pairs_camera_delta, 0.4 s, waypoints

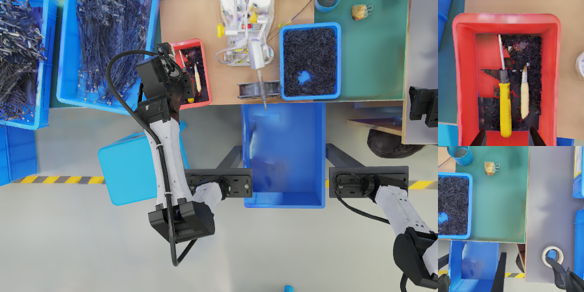R 436 -112 640, 11 -58 81, 98 -5 -17, 92. L -110 -186 913, 11 -46 88, 97 -13 -19, 32. Camera 1032, -16 13 -98

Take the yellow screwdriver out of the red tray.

L: position x=-5 y=-1 z=+9 rotation rx=-0.7 ry=-0.3 rz=-1.5 grip=-1
